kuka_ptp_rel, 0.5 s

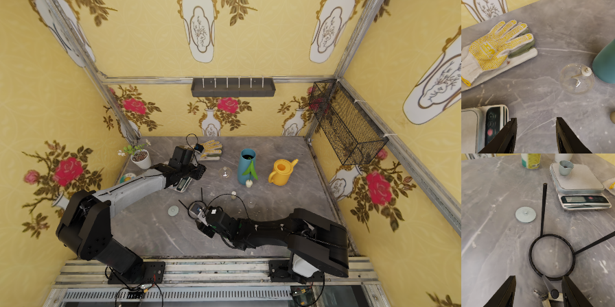R joints 67 93 36 23 8 -1, 189 70 85, 45 70 -55, 87 -49 10, 46. L joints -29 96 66 -16 0 0, 405 88 141, 61 -32 -72, -47 -88 0, 40. Camera -60 -59 800, 64 0 -77, -1 -100 -1

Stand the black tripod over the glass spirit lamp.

R: PTP_REL {A1 -0.10, A2 -0.13, A3 0.09, A4 -0.23, A5 -0.24, A6 0.17}
R: GRIP(45.5)
L: GRIP(39.6)
